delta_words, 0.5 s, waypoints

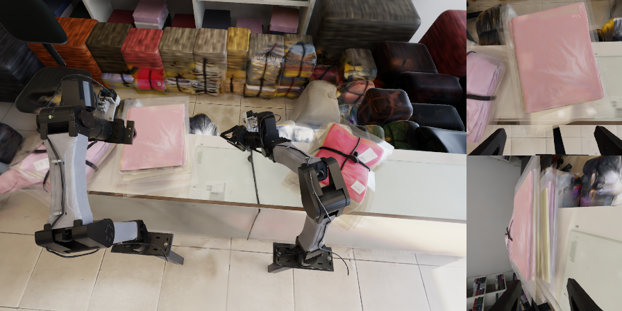R -14 783 503, -85 41 34, 46 88 8, 49. L -345 620 413, 2 88 47, 100 1 -7, 92. Camera 937, 1 88 48, 100 -1 0

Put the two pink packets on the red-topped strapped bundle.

R left 106 down 23 away 33 tipnear 10 ccw 15 tipleft 23 close 7
